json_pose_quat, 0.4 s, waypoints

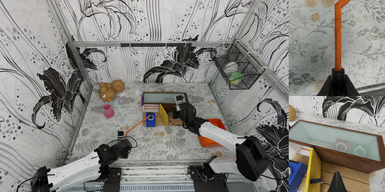R 360 -146 175, 85 18 -50, 21 -98 2, 0. L 127 196 58, 44 -16 -88, -11 -99 12, 17. Camera -146 69 908, 64 -1 -77, -2 -100 0
{"right": {"position": [0.360, -0.146, 0.175], "rotation": [0.047, -0.859, -0.097, -0.500], "gripper": 0.000}, "left": {"position": [0.127, 0.196, 0.058], "rotation": [0.073, 0.970, -0.037, 0.231], "gripper": 0.017}}

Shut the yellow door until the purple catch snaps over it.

{"right": {"position": [0.352, -0.146, 0.152], "rotation": [0.054, -0.882, -0.099, -0.458]}, "left": {"position": [0.126, 0.195, 0.058], "rotation": [0.073, 0.970, -0.038, 0.230], "gripper": 0.000}}
